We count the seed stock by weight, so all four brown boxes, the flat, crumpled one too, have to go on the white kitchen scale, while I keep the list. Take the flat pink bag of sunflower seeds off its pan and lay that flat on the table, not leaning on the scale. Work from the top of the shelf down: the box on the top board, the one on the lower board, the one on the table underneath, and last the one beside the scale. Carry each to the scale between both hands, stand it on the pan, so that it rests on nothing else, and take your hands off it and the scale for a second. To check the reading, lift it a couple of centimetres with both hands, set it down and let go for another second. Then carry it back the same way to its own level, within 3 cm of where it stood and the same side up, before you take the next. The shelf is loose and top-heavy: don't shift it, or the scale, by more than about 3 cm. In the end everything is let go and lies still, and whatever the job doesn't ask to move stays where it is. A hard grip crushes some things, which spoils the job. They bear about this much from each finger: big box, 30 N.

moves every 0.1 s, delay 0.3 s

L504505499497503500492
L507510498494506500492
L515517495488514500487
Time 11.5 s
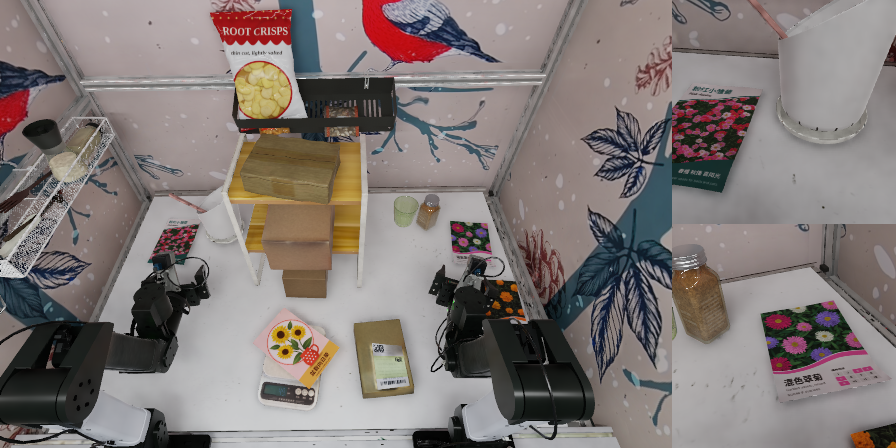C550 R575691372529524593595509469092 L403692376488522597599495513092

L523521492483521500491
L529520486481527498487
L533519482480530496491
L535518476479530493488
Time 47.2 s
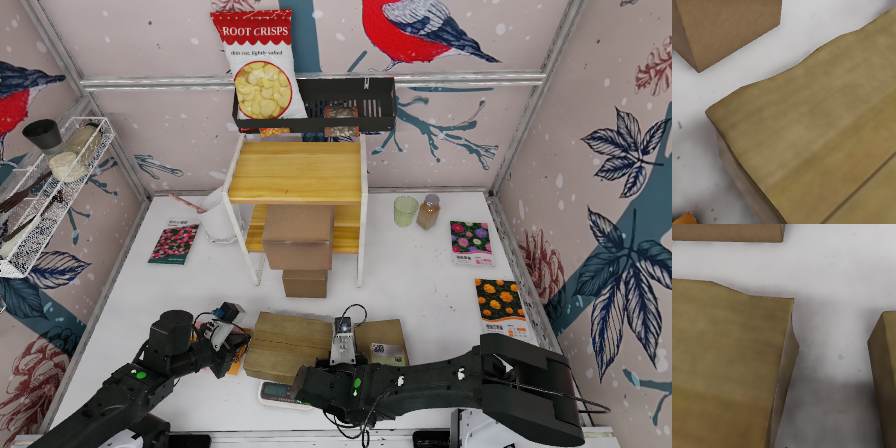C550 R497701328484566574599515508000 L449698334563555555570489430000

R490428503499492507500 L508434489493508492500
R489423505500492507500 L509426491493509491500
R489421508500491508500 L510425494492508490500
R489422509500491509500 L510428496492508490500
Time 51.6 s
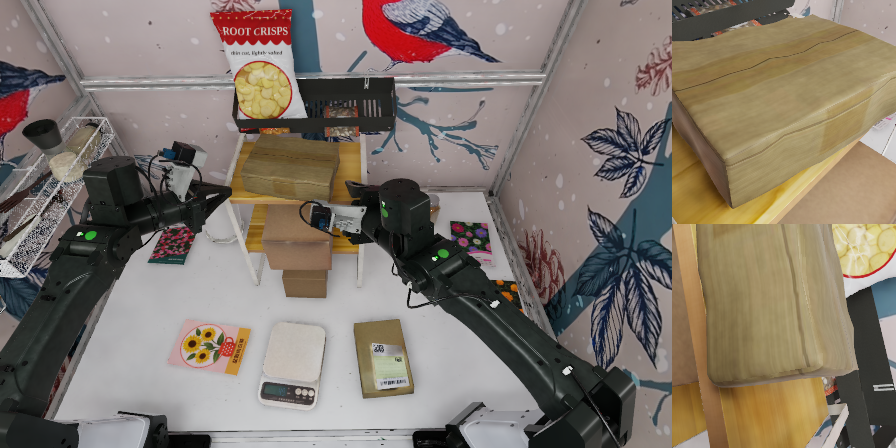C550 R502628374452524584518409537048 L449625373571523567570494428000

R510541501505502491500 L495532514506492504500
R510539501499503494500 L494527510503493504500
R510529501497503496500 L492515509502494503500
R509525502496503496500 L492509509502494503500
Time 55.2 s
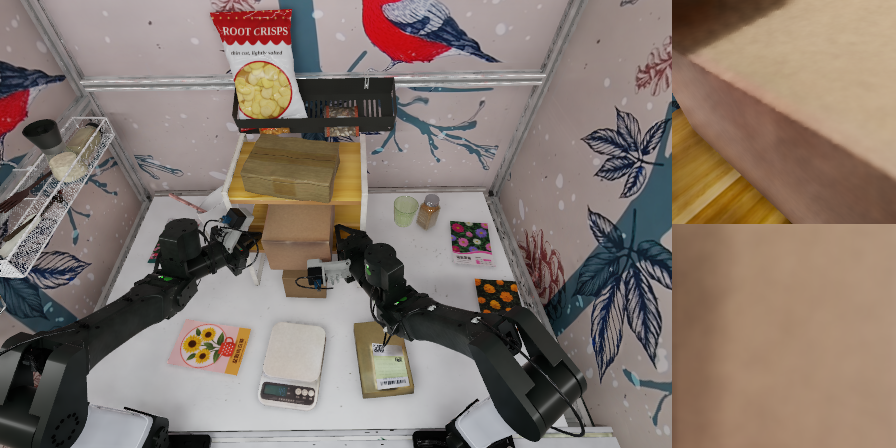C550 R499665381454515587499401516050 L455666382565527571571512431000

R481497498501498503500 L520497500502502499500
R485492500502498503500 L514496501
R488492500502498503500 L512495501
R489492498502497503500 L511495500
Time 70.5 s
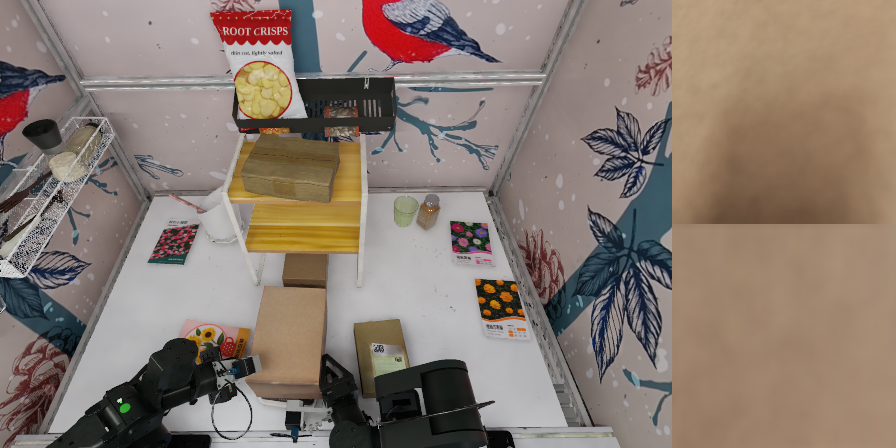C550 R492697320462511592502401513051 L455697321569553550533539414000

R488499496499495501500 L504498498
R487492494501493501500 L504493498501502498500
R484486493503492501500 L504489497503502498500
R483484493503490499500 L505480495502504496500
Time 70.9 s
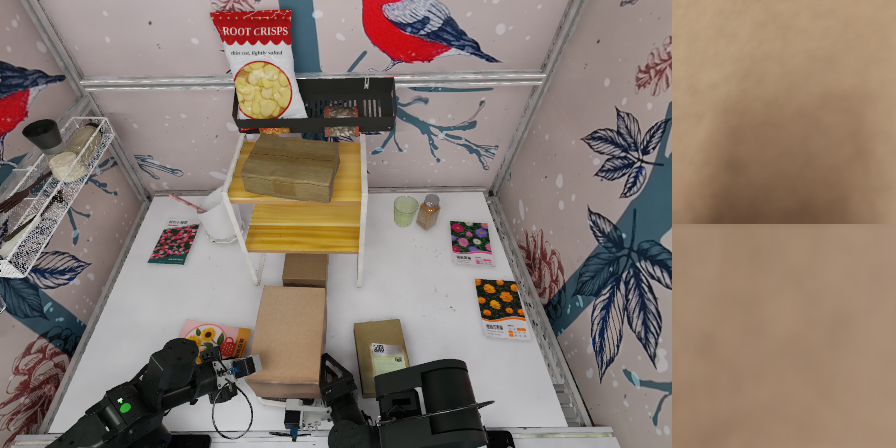C550 R492697320463511592503401513051 L454698321568553550533539414000

R482482492502488498500 L507472493502506493500
R484476494500486497500 L506461495501506490500
R487472497499486496500 L506450498501505486500
R489469499498486496500 L507442501501504483500
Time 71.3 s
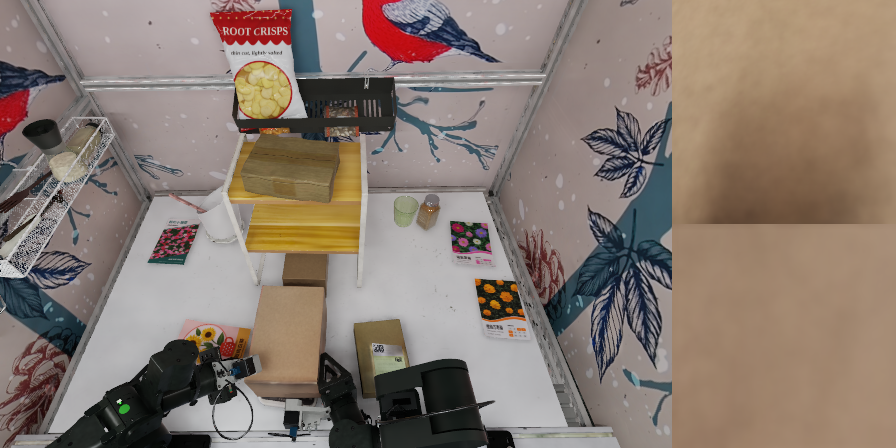C550 R491696320462510592499401511051 L454698321567554551533540415000

R491471499498487495500 L507440502501502483500
R492472500498488494500 L507442502501502484500
R492471502499490494500 L506442503501501485500
R491468505499490494500 L507441507501501485500
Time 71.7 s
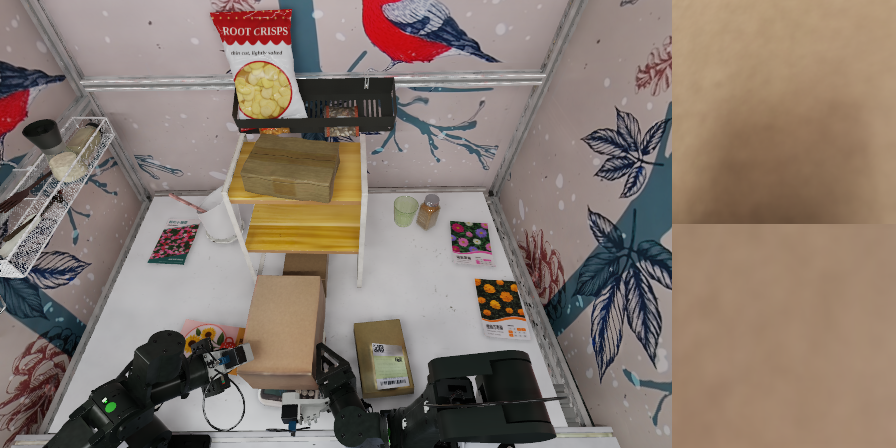C550 R490685322456510589499401510051 L453687323569548553539537416000

R490467508499490494500 L509440511501501485500
R489468516499489496500 L512439521503501484500
R487469522499488498500 L514438530506501483500
R486473534500487500500 L517443545508501483500
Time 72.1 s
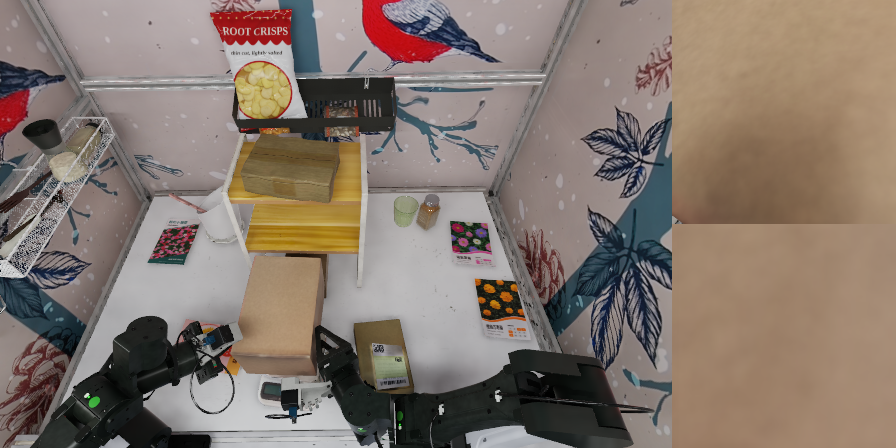C550 R490671325452510587500401511051 L452673326572540557547533418000

R486475543501486502500 L518446556510500483500
R487482551502486503500 L520456564511500484500
R487487555502486504500 L519463566511499485500
R487492555503487504500 L518470565510499486500
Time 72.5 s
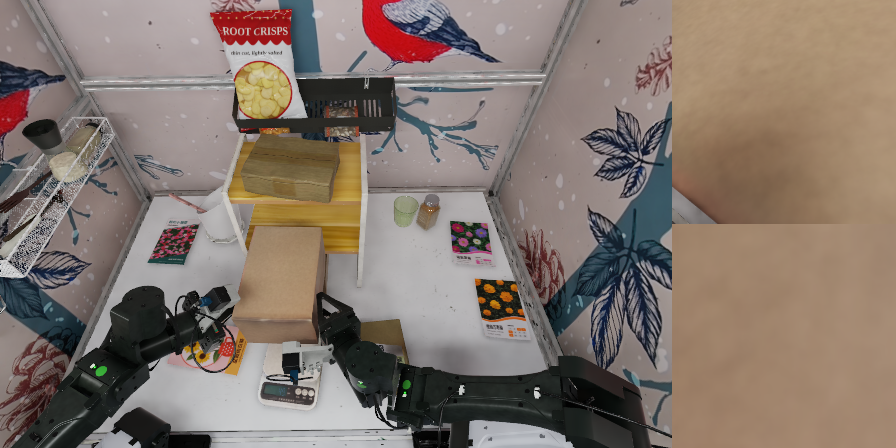C550 R491661338453510588500401511051 L454662339571534562556526422000

R487492554504488505500 L518473564510499486500
R487492545506490506500 L517476555510500488500
R488494538506491506500 L516482546510500489500
R488502524503492505500 L514491531505502492500
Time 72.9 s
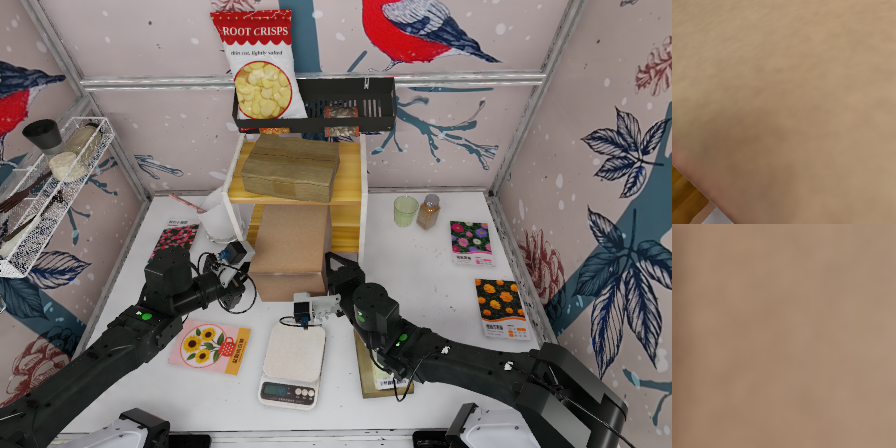C550 R494662362455513588499401514051 L457664362567530567565520426000

R487509515498492504500 L512502521499502495500
R493509507498495502500 L502503515498500498500
R500509504498499500500 L494505511497497501500
R505507498498498500500 L488502504497499501500
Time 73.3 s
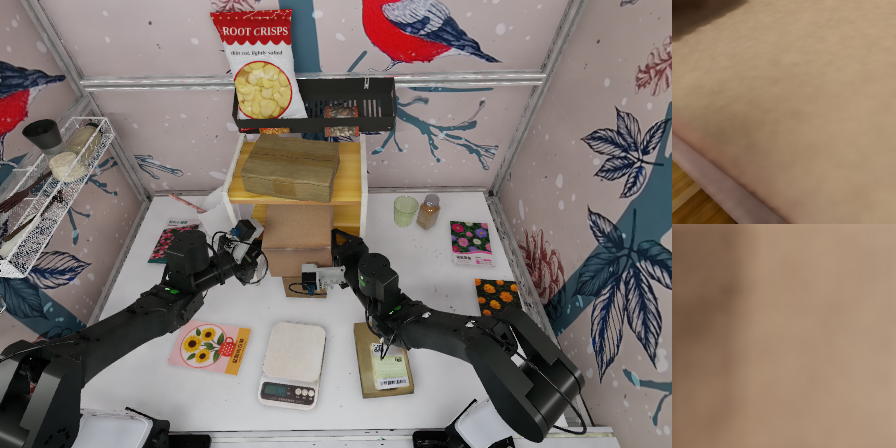C550 R497665378457512589501401514051 L460666377566524571569517430000

R511505496497497499500 L482500502497501501500
R515505495497498499500 L480499502497499499500
R518503493498501500500 L478495503497496497500
R520507489497504500500 L480497498493491488500
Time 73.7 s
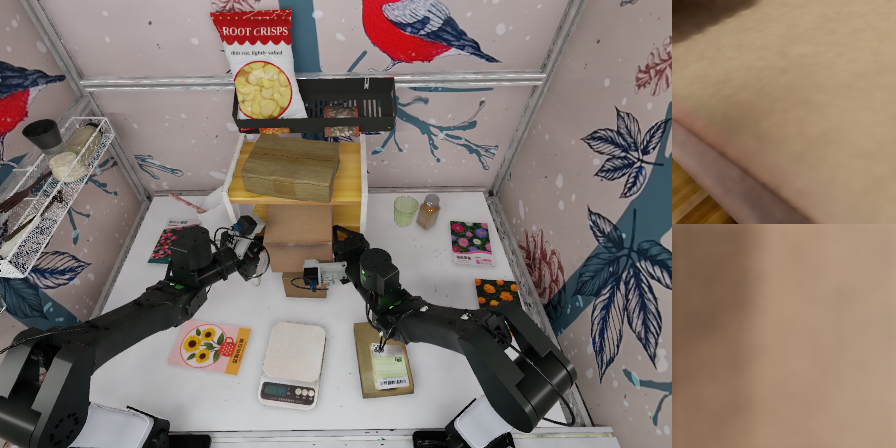C550 R497665380455512588502401514051 L460667379566524571570515430000

R520512485496506500500 L479501493488486480500
R521522482494506500500 L479512487480481469500
R521529481492506501500 L478517487474476461500
R520536484490507501495 L481519492470474457500
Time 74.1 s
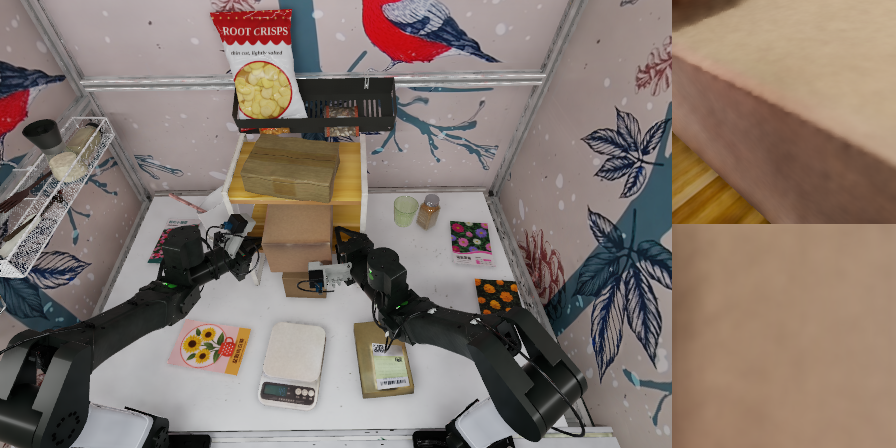C550 R499665378451512586502401515051 L456669379567524571572506431000

R516537486489507501495 L484518498469474455500
R513536489489507502500 L491516505470474454500
R512538491488508501500 L494521509469475454500
R510542493487508500500 L497528512470477461500
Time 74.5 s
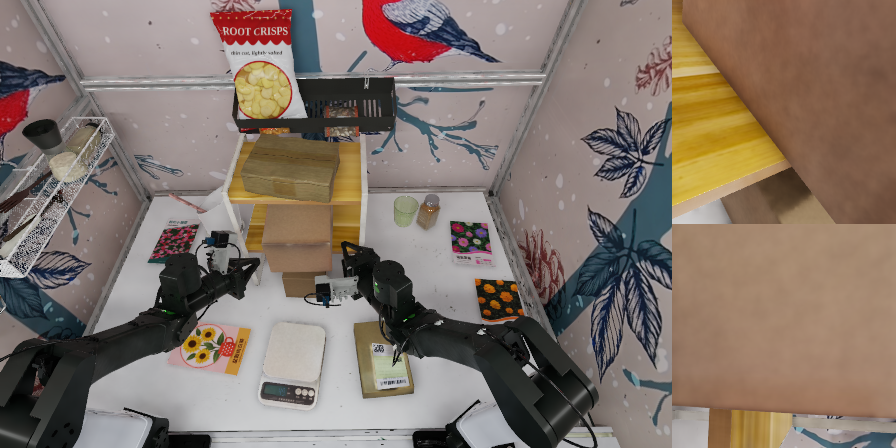C550 R502673373451519585501403523048 L452679372561525575577462450000

R509545494486508499500 L498529514474479467500
R509540496488508498500 L498524512482484480500
R510533498491508497500 L498521509489489490500
R511523499494507497500 L495508508496492497500
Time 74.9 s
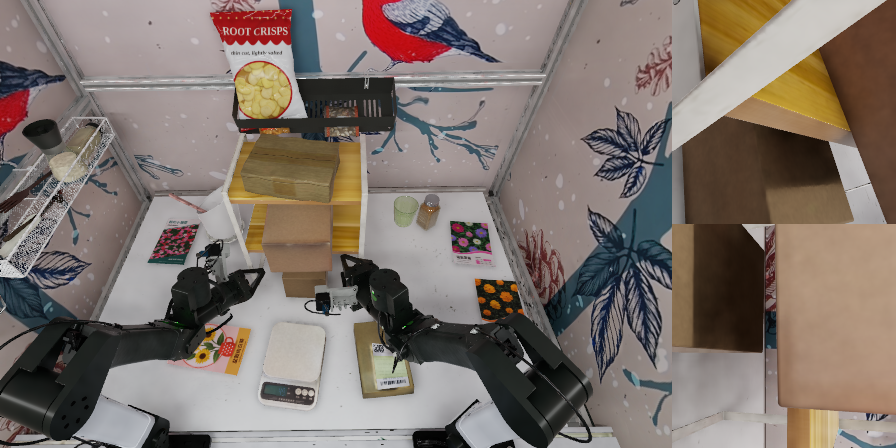C550 R501681370451527583503406533046 L454689372557528577560422484000

R512516499496507498500 L493502508499494499500
R513511500498507498500 L491498508501494500500
R513510500498507498500 L491497508501494501500
R513510500498507498500 L491498507501495502500
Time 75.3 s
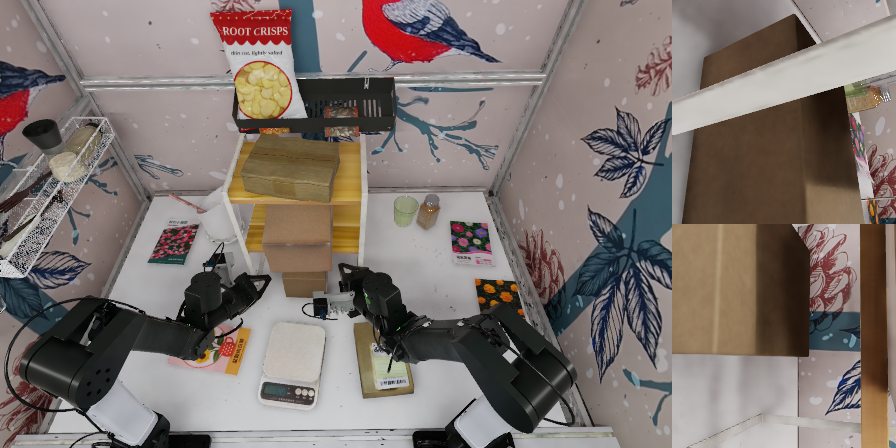C550 R500688369452534581502408540046 L456696372555532577551414500000

R513510500498507498500 L491499507501495502500
R511510499498506498500 L493499506501496502500
R509508499499504498500 L495499505501497501500
R505505499 L497499503
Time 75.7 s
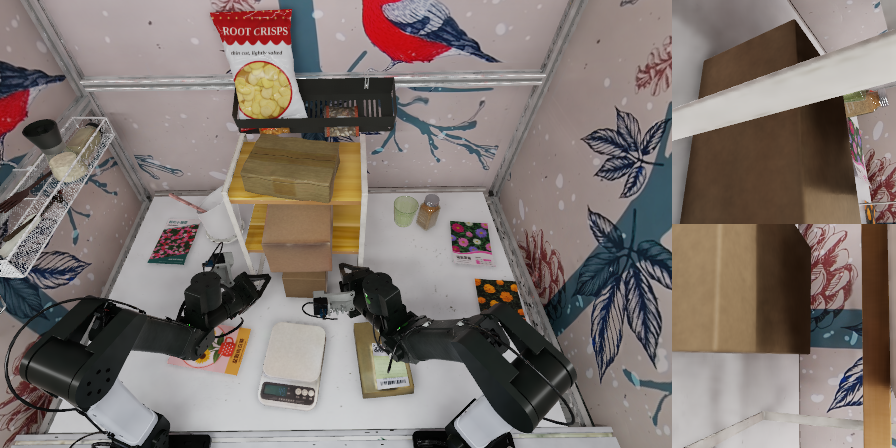C550 R501688370453534581503409540046 L456696373554532578550413501000

R502502500 L498499502
L499499502
L499499502
hold
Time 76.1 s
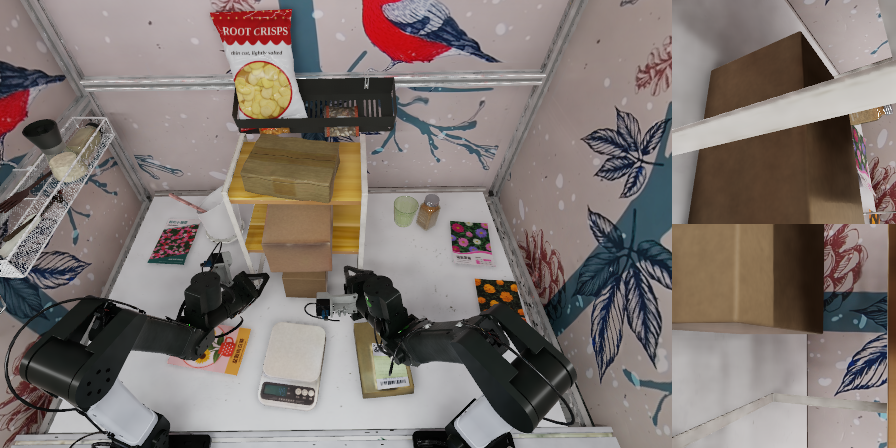C550 R504691369457536583503409541046 L455696374552532579551414502000

hold
hold
R499499500
R499498500
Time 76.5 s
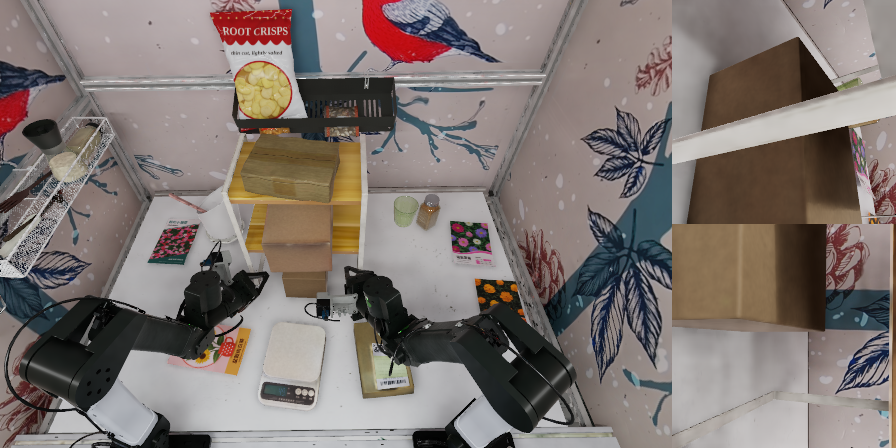C550 R504691369458537583503409542046 L454696374552532580551414501000

R499498500
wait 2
R496500499498497501500 L501501501498497497500
R493502497496494502500 L501503503495495493500
R488497494498485506500 L503507504493493490500
R485493491501477509500 L504508506492492488500
R490497495501478510500 L507509506492492488500
R493504495500480509500 L509508505493493487500
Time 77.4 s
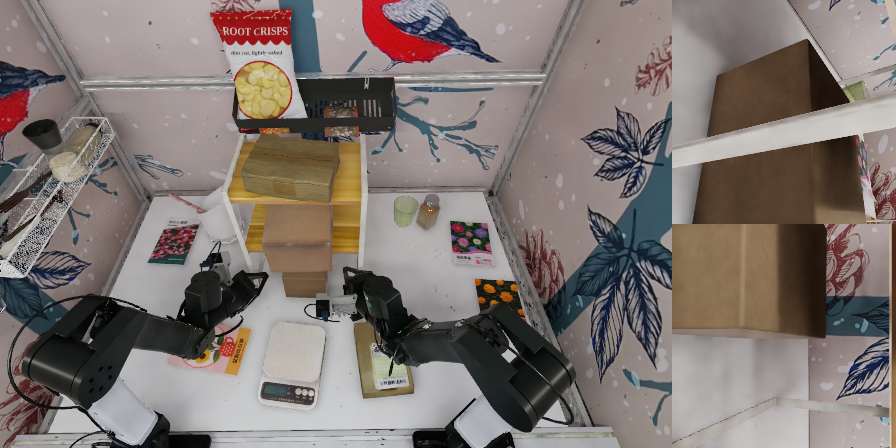C550 R503691369454537581503409542046 L454697375550533580549413505000

R496522504493493503500 L509507506492492485500
R499535513488505498500 L509508506490490483500
R498540522486516492500 L510507507490490483500
R497538530487524488500 L510507506490490483500
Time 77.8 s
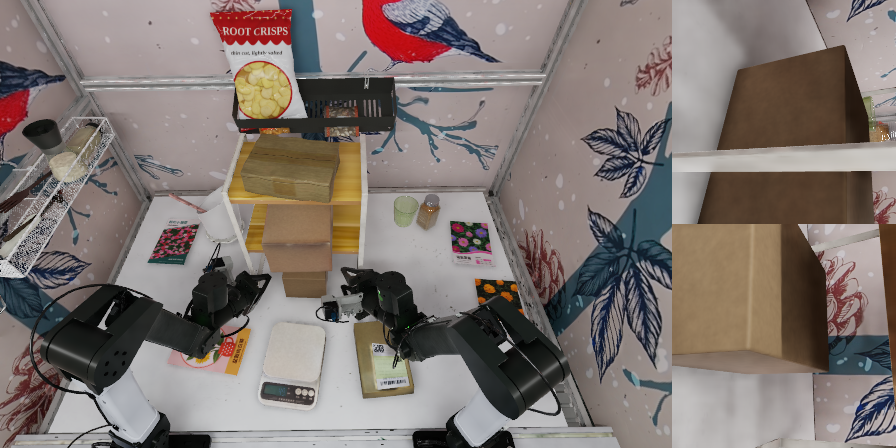C550 R502692369440534572503411545046 L455702376548535580540410516000

R491524530495523489500 L509507506491490484500
R490515529501520491500 L509507505491490484500
R494505521507512495500 L509506504493492487500
R495497515511505499500 L508504503494494489500
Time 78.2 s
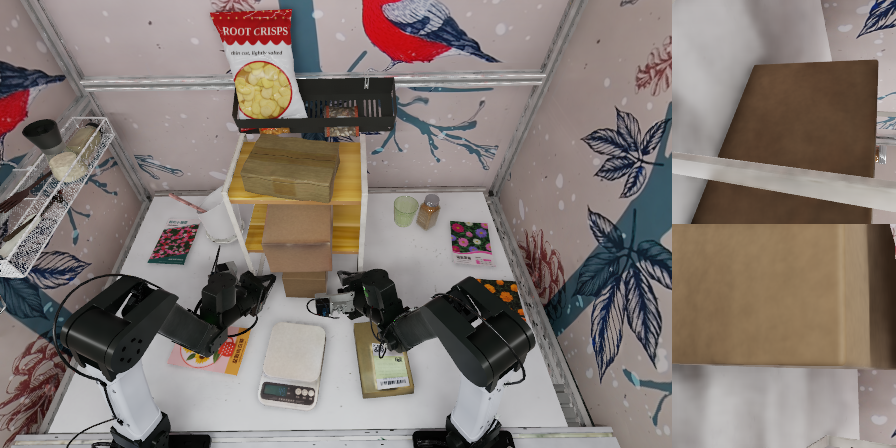C550 R498703375450545573502416554046 L457705378546537581526407527000

R497495509509502501500 L507503501496496493500
R498496505506500500500 L506501500498497495500
R494500502503500500500 L511501499498499497500
R490503499 L516501498
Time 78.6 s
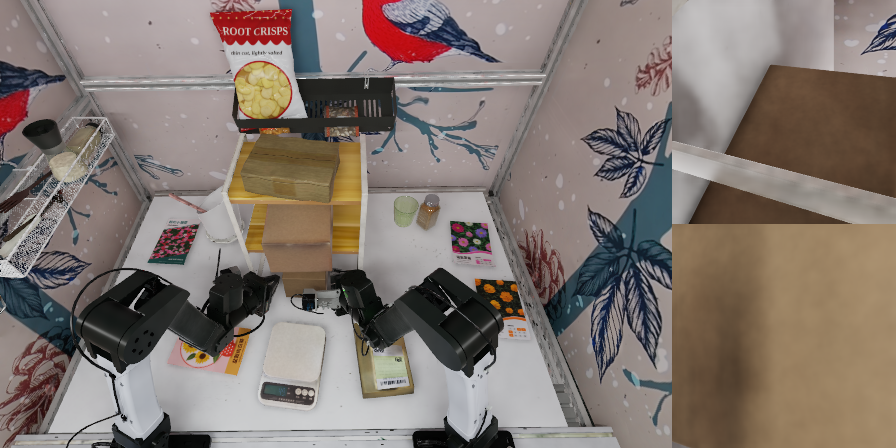C550 R495707379459545580503414550046 L459708380544537581514407535000

R485503499 L521500497499501498500
R481499501501499500500 L522501495
R484495503 L516503495
R485495502 L515503494498503498500
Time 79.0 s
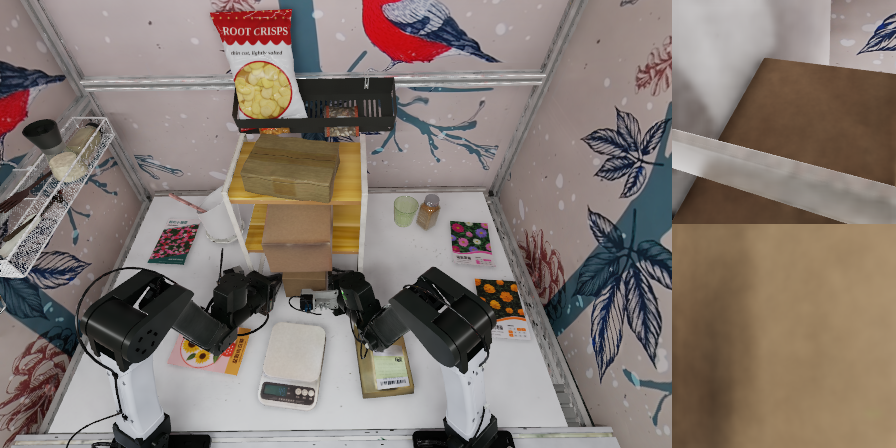C550 R493708379459542581503412547046 L462707381544536582511407535000

R486495499500496502500 L515503493498504498500
R485495499500496502500 L514502493498505498500
R485495499500496502500 L514502493498505498500
R485495499500496502500 L514502493497505498500
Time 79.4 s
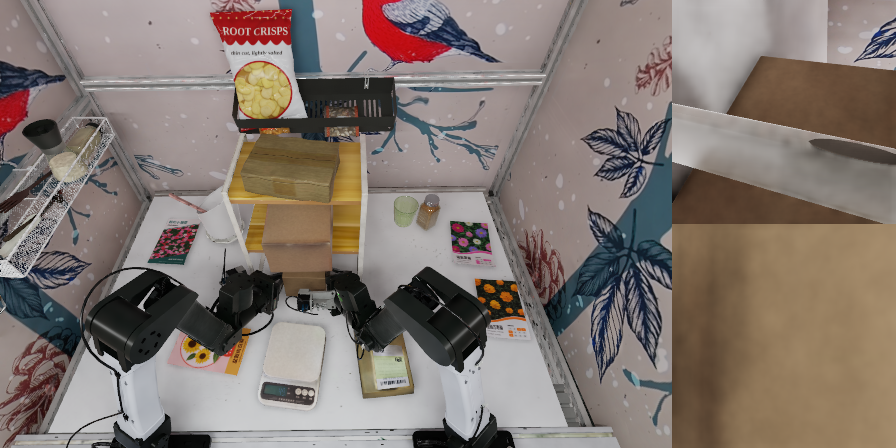C550 R493708380462542582503411546046 L463707381541536584511407535000

R486495499500496502500 L514502492498505498500
R487495498500496502500 L514502492498505498500
R485487494503495503500 L516495489501508498500
R483479491506494504500 L519487486503511498500
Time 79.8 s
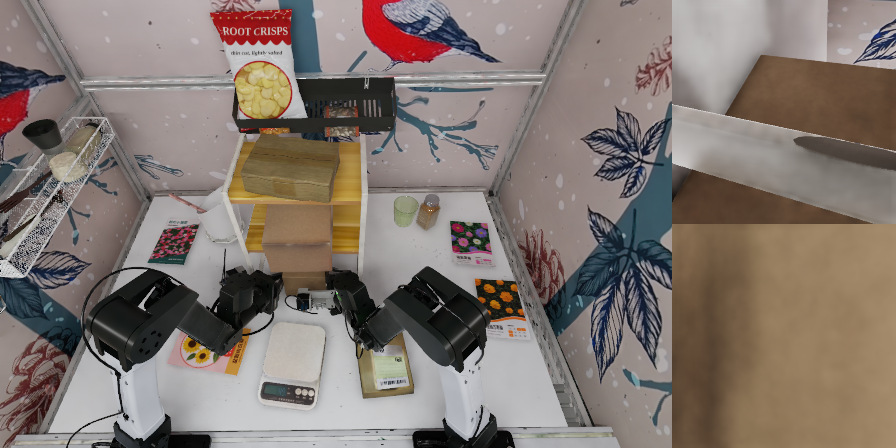C550 R493708381463543582503412547046 L463707382541536584510407535000

R485475480505494504500 L518485473502515500500
R487471468504495504500 L517483459500518502500
R490467460503496504500 L515479451500521504500
R494463460504499504500 L514476452501522505500
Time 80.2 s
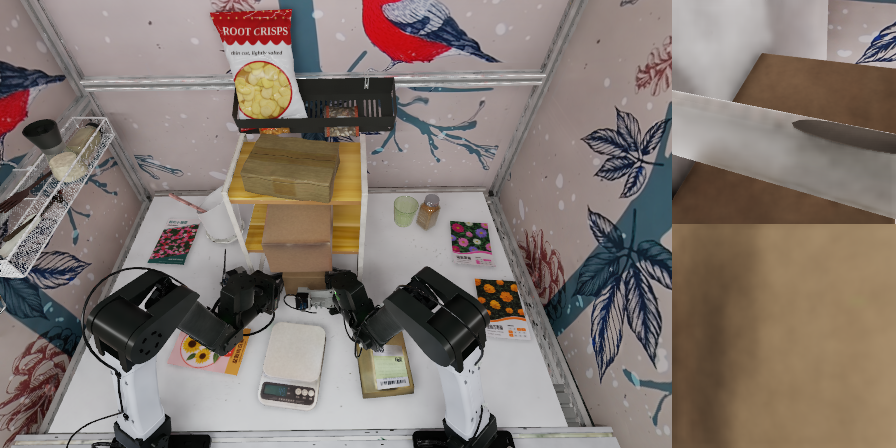C550 R492708380464543583502412547046 L463707381540536584510407535000

R494463460504501505500 L512477450501522509500
R496465456504503505500 L509482445500523513500
R493469452503501508500 L507485441501521512500
R491472450503498510500 L506487441501519510500
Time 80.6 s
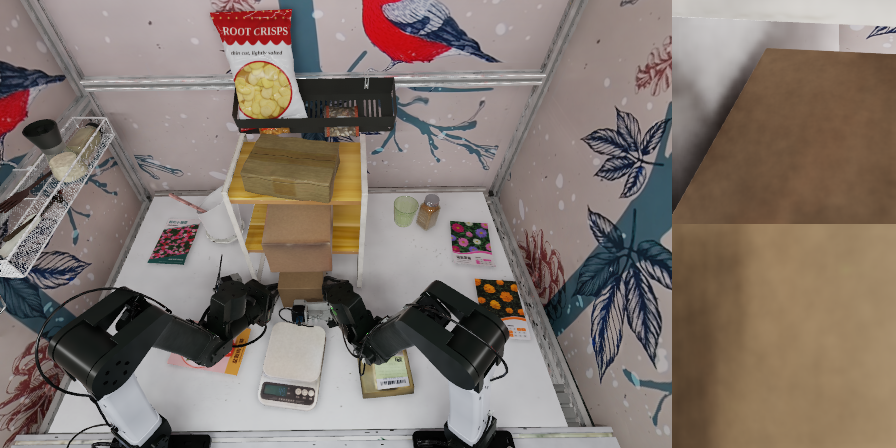C550 R491703369465543583500411546046 L462703370545541579519409537000

R491478450503496511500 L504493441500516508500
R490479450503495512500 L501496442500513508500
R490480451503495512500 L498497444501510508500
R491480452502496513500 L495498447501508508500
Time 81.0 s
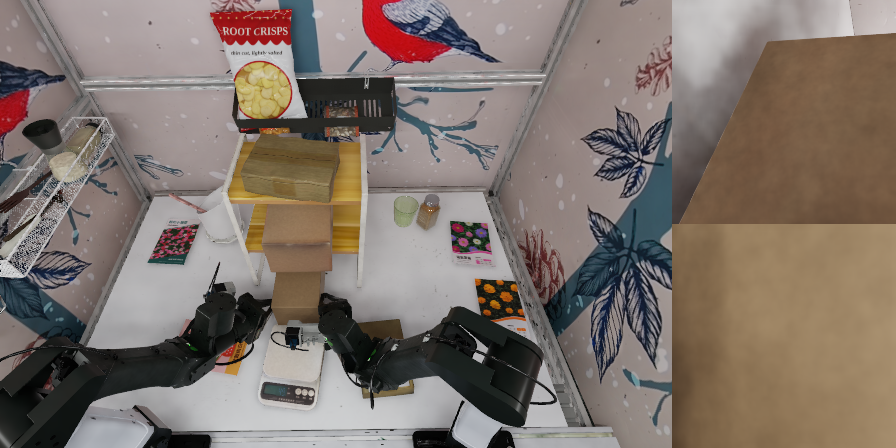C550 R490698353465542584500411545046 L461698354549547573534412534000

R491479457502497513500 L496494455502507506500
R491479462501498513500 L496491461503506504500
R490481469501499514500 L499489470504504501500
R489483473500500515500 L501489476506504499500
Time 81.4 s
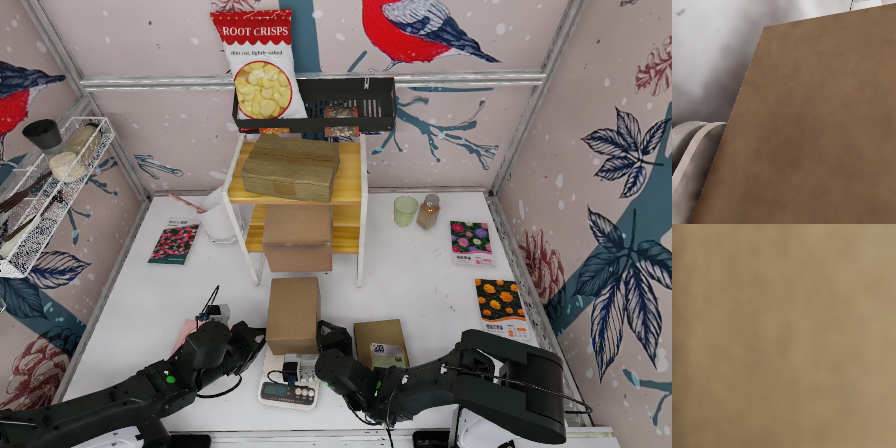C550 R489698336460541582498410544046 L460698336550553568547417530000

R487492481497500516500 L508493485504504494500
R485500487495498515500 L515494492502505489500
R497506498497502509500 L504503501501500494500
R509509504500504502500 L491512506501495501500
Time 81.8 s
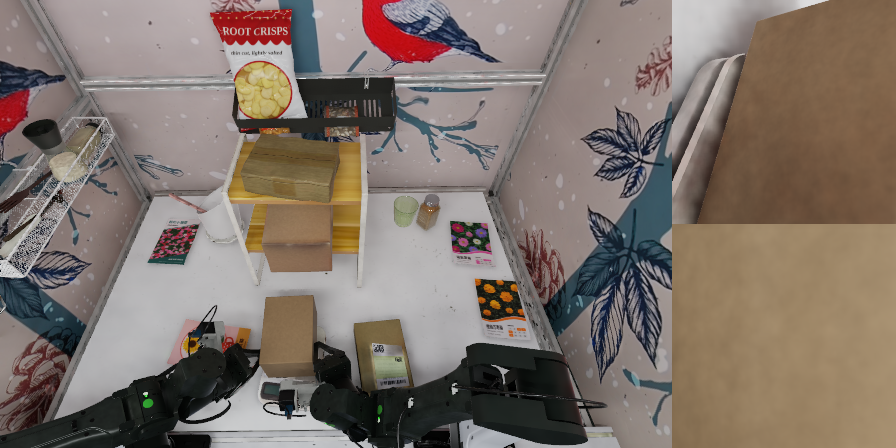C550 R488698324457540581498410543046 L458698324551555566555420525000

R515505502500502499500 L483514502499497504500
R522505501 L476517499497499506500
R520499499499499500500 L478506501499500502500
R517494501499499503500 L481497506501498498500
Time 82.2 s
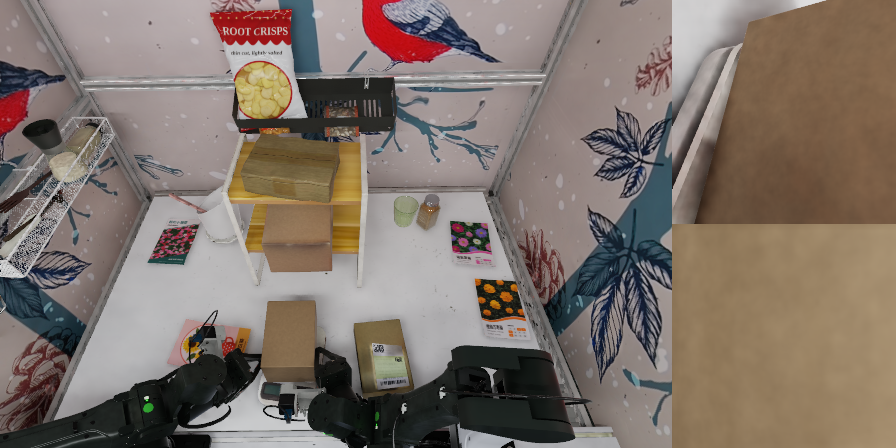C550 R488700323459539582503410544046 L459699323552555566554419525000

R516494505501502502500 L485497508503497499500
R519500508502504499500 L486503508502495502500
R520504510503506497500 L487505508502495504500
R520503511503507497500 L486505509503494504500
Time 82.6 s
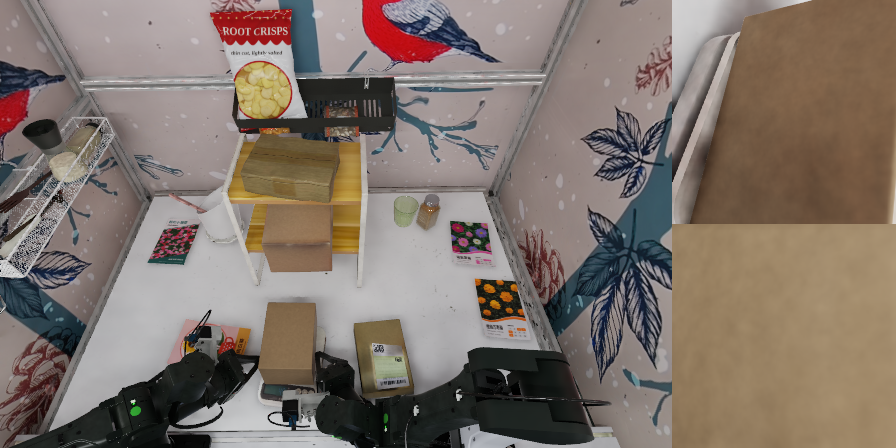C550 R488698320451540577504412548046 L457697322558553562551417524000

R520503512503507497500 L486505510503493504500
R520503512503507497500 L486504511503493504500
R518502511503506497500 L487505510503493503500
R514499510503506498500 L489504508503494503500
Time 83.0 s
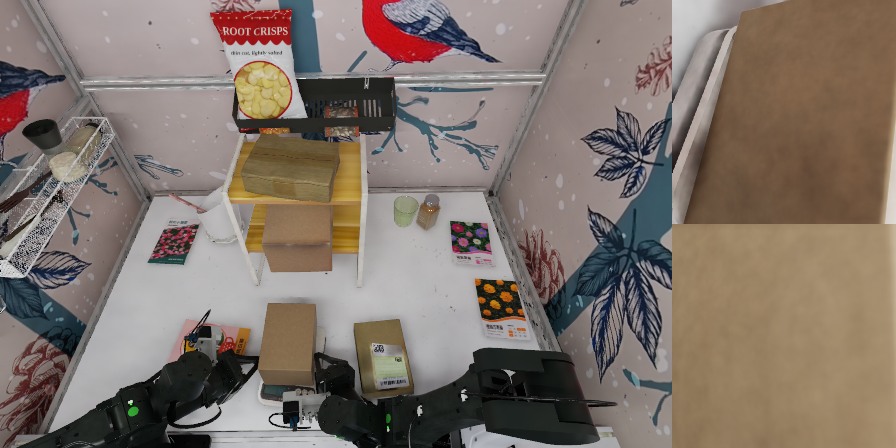C550 R488698319449540576504413549046 L457697321559553561551417523000

R509498507503505498500 L492503505502496502500
R505500504502503498500 L496501503501497501500
R504502502 L498500502
R502502501
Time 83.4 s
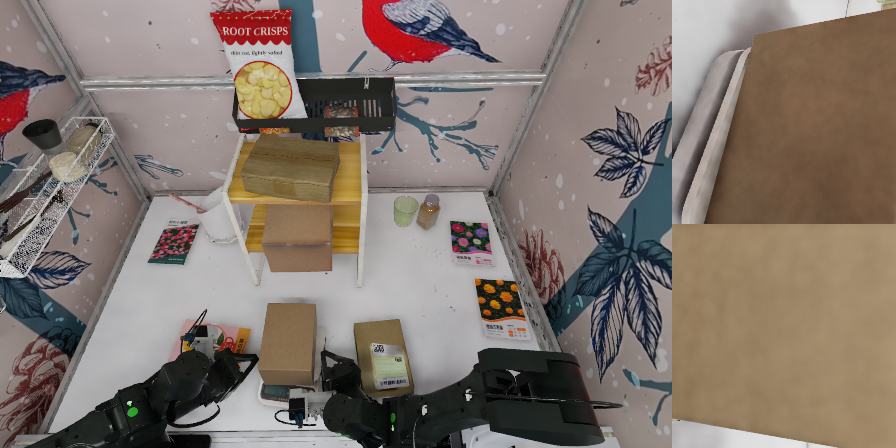C550 R491699321452540579505412547046 L455698323555553564552418524000

R501503500
R501502500
hold
hold
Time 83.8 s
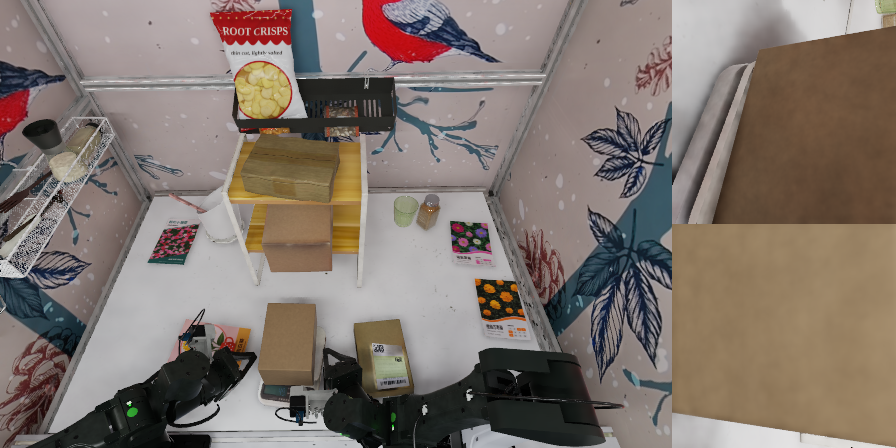C550 R492698322454539580505411546046 L454698324553553566552418524000

hold
hold
hold
R494498501500495501500 L498500502501498501500
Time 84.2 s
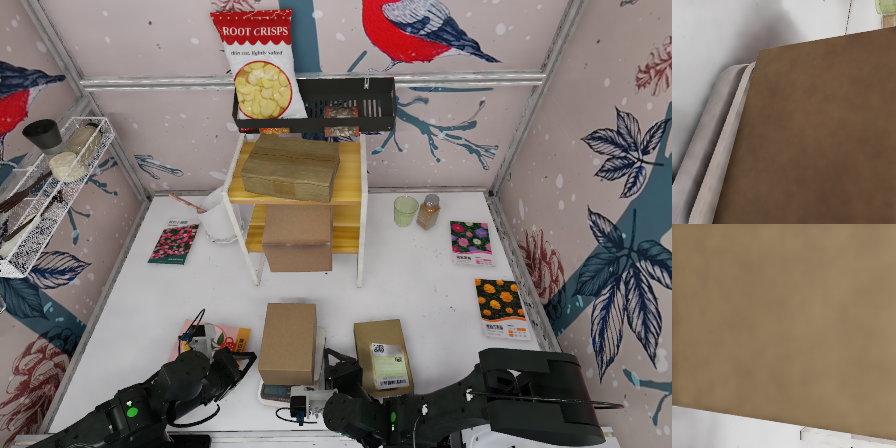C550 R492699322455539580504411546046 L454698324553553566552418524000

R489497502500491502500 L496500505502496502500
R486497505500491503500 L501496507503494500500
R483497506499492504500 L508492508504495498500
R480498504499495503500 L516490506504497496500
R479499501499497503500 L519488505504498495500
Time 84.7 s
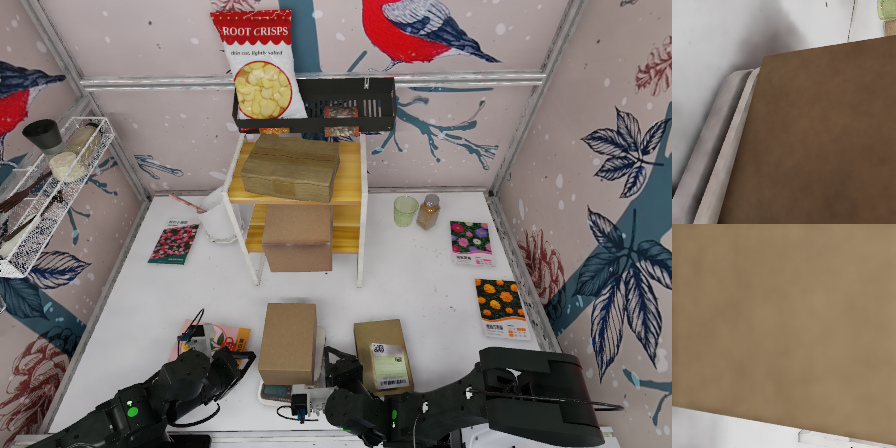C550 R492699324454539579502411545046 L453699325551554567552419525000

R474495498499497504500 L521488502503500496500
R471491497499497505500 L521489501502501497500
R477491497499497506500 L516486503502500496500
R483493497499497505500 L513482505503500494500
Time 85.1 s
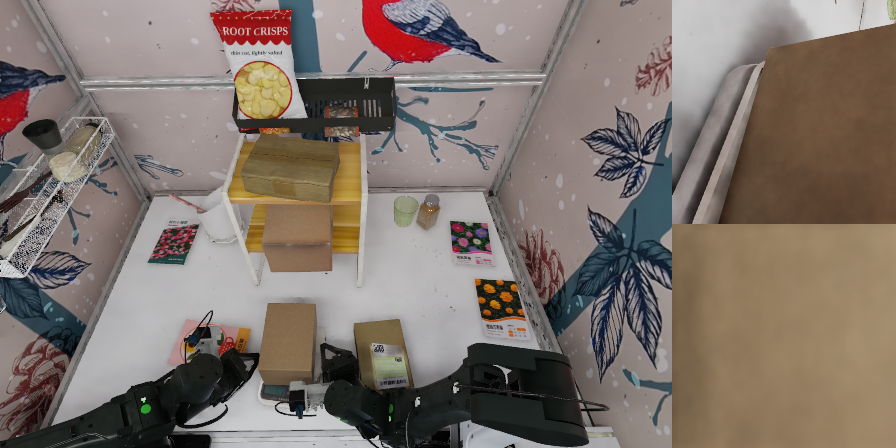C550 R490701326453541578499411546046 L456701324549555567554420526000

R485494496499497505500 L512481503503501493500
R485493496499497505500 L512481503503501493500
R485493496499496505500 L512481503503501493500
R484493495499496506500 L512481503503501493500
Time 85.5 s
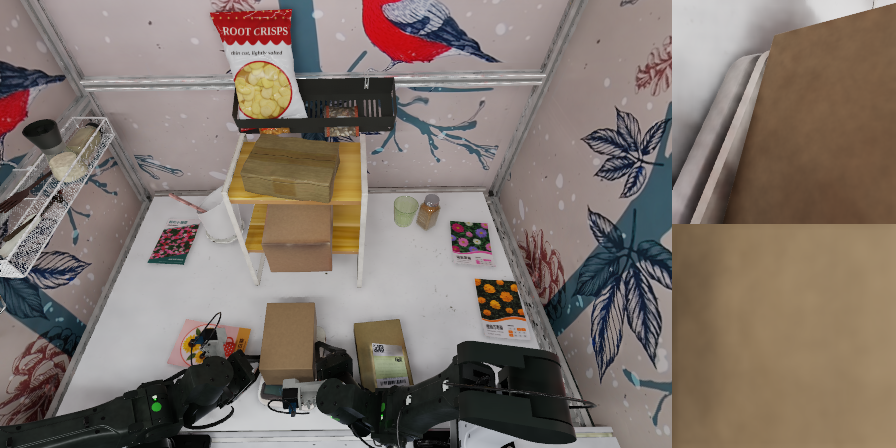C550 R488700326454540579500411545046 L458703324547557567557422527000

R486493496499497505500 L512481503503501493500
R487493496499497505500 L512482503503502493500
R490491495499496503500 L509481501502503495500
R492491493499495501500 L508481498501504496500
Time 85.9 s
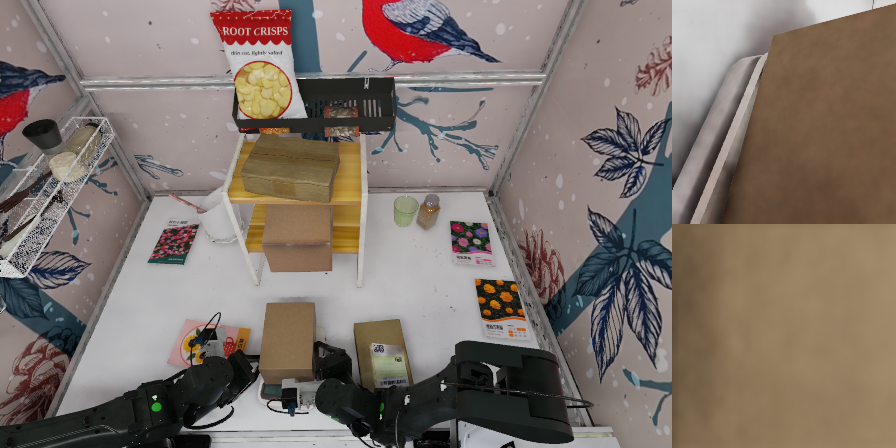C550 R487700327454540579500411545046 L458703324547557568556422527000

R493483492499494501500 L507475497501504497500
R495477492499494500500 L506470497502505496500
R493473492500494502500 L508467498503505494500
R491474492500494503500 L510468499504505493500
